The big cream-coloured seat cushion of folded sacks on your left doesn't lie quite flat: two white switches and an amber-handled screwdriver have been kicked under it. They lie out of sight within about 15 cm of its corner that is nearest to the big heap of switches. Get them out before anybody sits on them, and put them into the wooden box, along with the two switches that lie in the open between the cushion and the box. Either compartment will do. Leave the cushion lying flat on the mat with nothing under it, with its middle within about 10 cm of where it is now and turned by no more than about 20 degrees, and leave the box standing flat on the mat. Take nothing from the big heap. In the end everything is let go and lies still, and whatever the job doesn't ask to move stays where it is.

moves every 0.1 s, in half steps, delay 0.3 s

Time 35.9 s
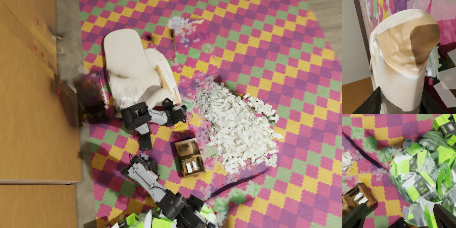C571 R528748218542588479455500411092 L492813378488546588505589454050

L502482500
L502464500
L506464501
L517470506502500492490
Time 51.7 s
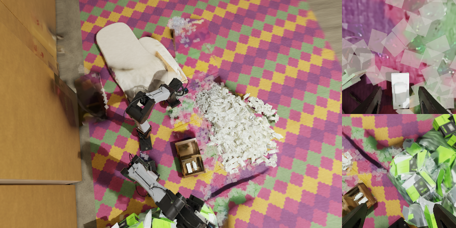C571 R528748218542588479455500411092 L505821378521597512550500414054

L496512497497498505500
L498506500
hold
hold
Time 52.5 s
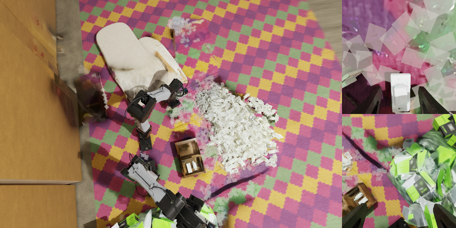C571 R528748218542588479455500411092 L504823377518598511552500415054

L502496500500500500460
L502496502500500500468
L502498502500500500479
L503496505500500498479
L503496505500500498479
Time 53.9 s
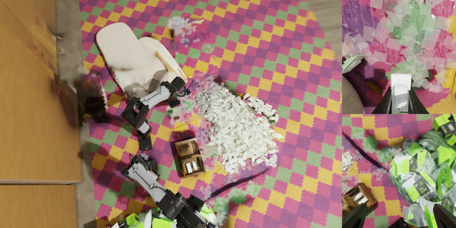C571 R528748217542588479455500411092 L505807370516598506539499408022

L521482427502556492490
L516492424499556494490
L511498418499554496490
L507504416496554497490
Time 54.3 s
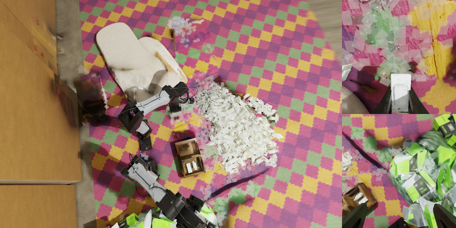C571 R528748217542588479455500411092 L509802359519598503512501401022

L503506415496554499490
L503506417496554499490
L501506416496554499490
L500506418496554499490
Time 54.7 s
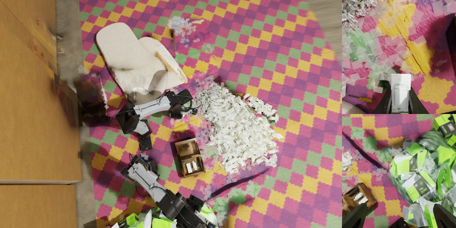C571 R528748217542588479455500411092 L513801347520598498481502402022

L500508418494552499490
L500508418494552499490
L498508418494552499490
L498508420496552501490
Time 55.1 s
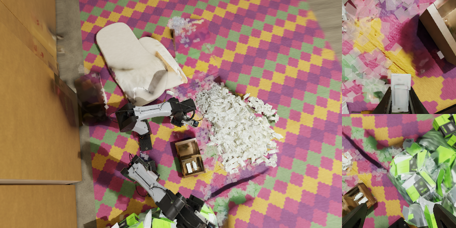C571 R528748217542588479455500411092 L515800336519598493457502410022

L500508420496552501490
L503506423496554501490
L507502424496554501490
L514496423494552499490
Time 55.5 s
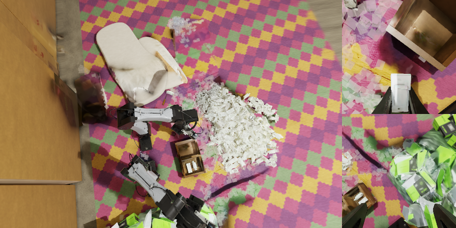C571 R528748217542588479455500411092 L516801322516598487431502427022

L516494422495552497490
L516500424495552497490
L516506424495554497490
L510532441494542499490
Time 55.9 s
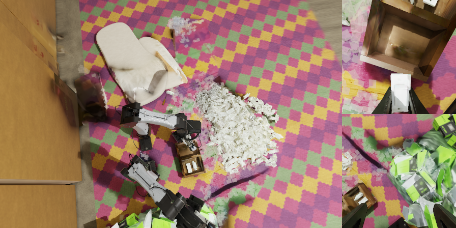C571 R528748217542588479455500411092 L518802310509598484414500449022

L511548455493532496490
L503542474494520499490
L484550487497512505490
L481550492497508505490
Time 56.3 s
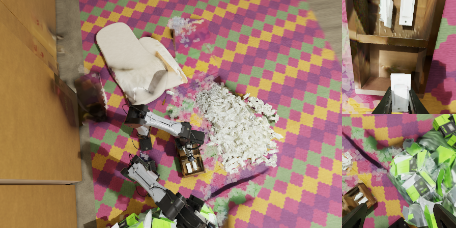C571 R528748217542588479455500411092 L522806301508598481405502469022

L481550494497506505490
L480546496497506505490
L480538496495504505490
L480534496495504505490
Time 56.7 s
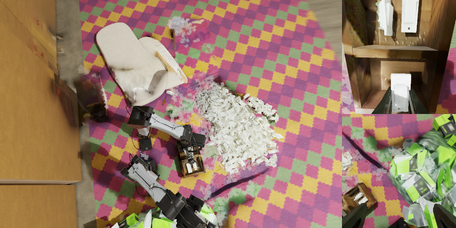C571 R528748217542588479455500411092 L522812300507598481404501472022

L480532496497504505490
L482530496497504505490
L482530496497504504490
L482528496495504503490
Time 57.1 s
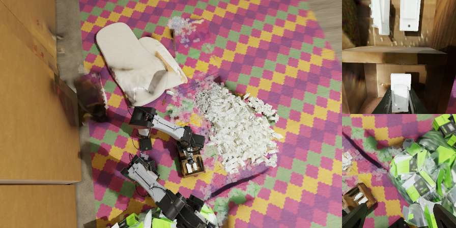C571 R528748217542588479455500411092 L522816299507598481404501473022

L480524498497504505490
L480518496497504505490
L482514496497504504490
L482512496495504503490
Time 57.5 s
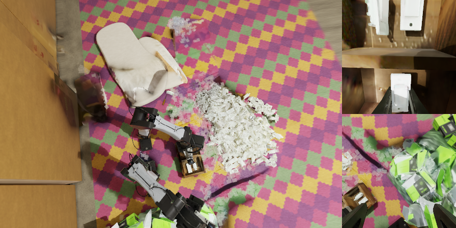C571 R528748217542588479455500411092 L522818299507598481404502473022

L482512496495504503490
L482512496495504503490
L487506495
L495502497
